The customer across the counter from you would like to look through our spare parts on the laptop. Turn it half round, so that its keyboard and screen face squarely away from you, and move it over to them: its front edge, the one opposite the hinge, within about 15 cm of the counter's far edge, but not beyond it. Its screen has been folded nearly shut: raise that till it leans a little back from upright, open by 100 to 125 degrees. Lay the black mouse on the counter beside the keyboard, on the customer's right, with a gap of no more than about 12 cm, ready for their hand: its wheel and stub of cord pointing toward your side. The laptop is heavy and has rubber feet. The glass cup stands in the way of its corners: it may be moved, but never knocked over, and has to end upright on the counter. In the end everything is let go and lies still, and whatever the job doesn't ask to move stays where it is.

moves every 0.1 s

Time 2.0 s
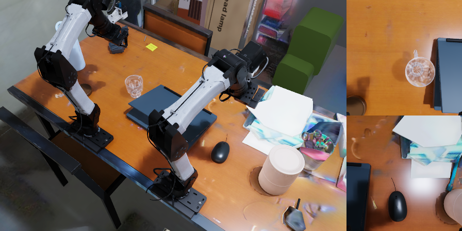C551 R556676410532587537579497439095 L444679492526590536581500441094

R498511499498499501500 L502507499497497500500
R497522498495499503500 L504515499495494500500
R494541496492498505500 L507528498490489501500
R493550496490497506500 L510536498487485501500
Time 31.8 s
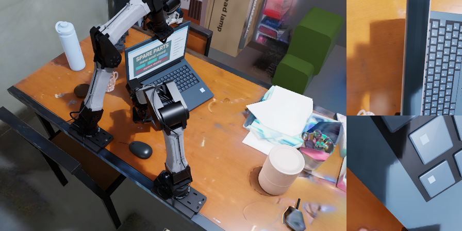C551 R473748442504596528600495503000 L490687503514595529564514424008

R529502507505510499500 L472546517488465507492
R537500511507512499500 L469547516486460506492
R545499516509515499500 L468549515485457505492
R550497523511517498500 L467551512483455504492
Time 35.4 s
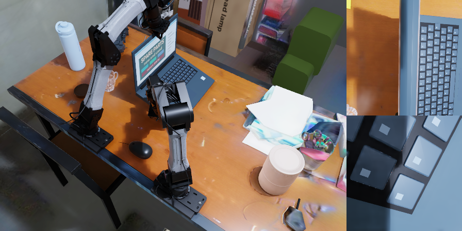C551 R491749446508596527598497481000 L487688510515595529585503447007

R525483536515509503500 L478511493486471496493
R524483541516508504500 L476508491486469496493
R522483546516507504500 L474506489486468496493
R520483548515506505500 L472503487486467496493
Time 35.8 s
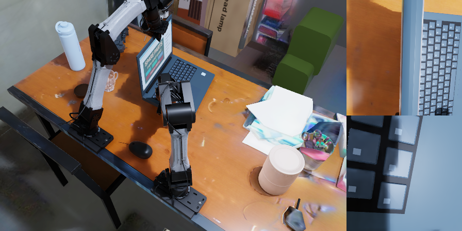C551 R500749449510595528595499470000 L485692512513596526593498462007

R518482550513505507500 L470501485486466496493
R519482551512505507500 L469498481487464496493
R520481552511504508500 L468496478487463496493
R519481552510503508500 L468494474488463496492
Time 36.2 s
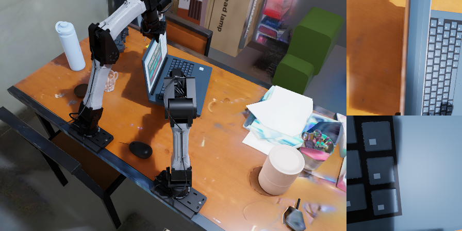C551 R508749455508597524592503461000 L483696514510596525598494481008

R518481552509503508500 L468491471488462495492
R517481552510502508500 L468489469488462495492
R516481553512502508500 L469488467489462495492
R514482552513501508500 L470487467490463495492
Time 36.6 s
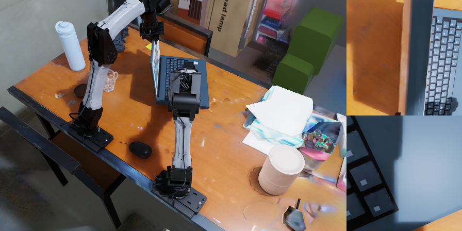C551 R517748462505598521589506454000 L481697513507597524600492505008

R513484551514500509500 L471485467491463495492
R511485551513500509500 L473484468493464495492
R510486551513499509500 L475483469494464496492
R508487551512499509500 L475482469496464496492
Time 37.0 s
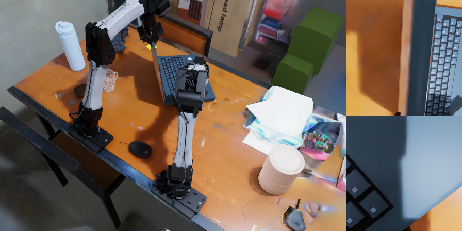C551 R525748470501598522585510448000 L479698511504597524596489527008

R507487552512498509500 L476482470497464496492
R505488552512497509500 L477481471499464496492
R503488553513497509500 L478481472501464496492
R501488553515496508500 L478481473502465496492
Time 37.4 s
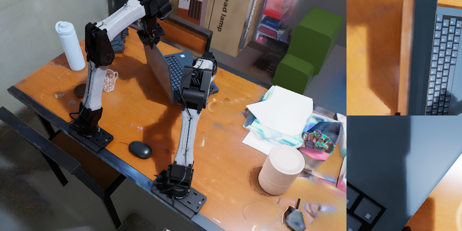C551 R532748478499597522582514445000 L479698508500597525587488548008

R499489553516496508500 L478480474504465496492
R497489555517495507500 L478480475505466495492
R494490556517495507500 L478480477506466495492
R489489548516494506500 L478479482506472496492
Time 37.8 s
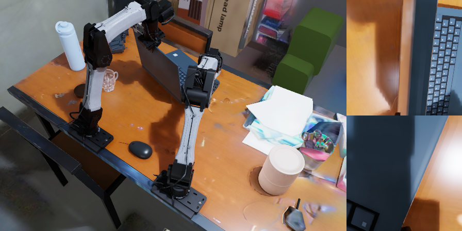C551 R538749486498596527581517443000 L479699503497597526575485565008

R485489545516494506500 L478478485506474497492
R483489542515493506500 L478479486507476498492
R482490542515493506500 L478479487507477498492
R481490540514493506500 L477479488507478498492
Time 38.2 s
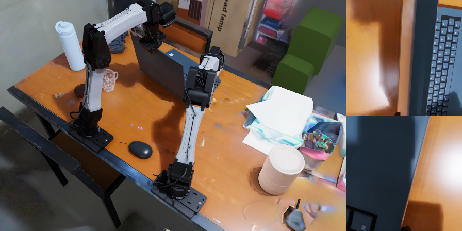C551 R540749491499595530580519444000 L479700501495596527568483572008

R479490538514493507500 L477478490507480498492
R478490537513493506500 L476478491507481498492
R477490535513493507500 L476478491507482499492
R476491534513492507500 L476478492507482499492
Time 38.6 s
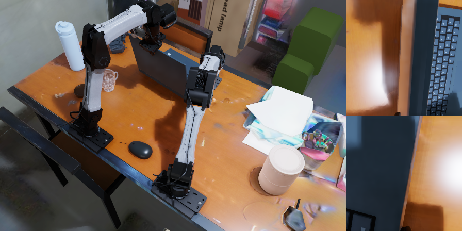C551 R541749495499595532580520444000 L479700500495596527562482576008

R476491534512492507500 L476478492507482499492
R475491533512492507500 L475478492507483499492
R474491530511492507500 L475478493507484500492
R473490525511492507500 L474477494506486500492
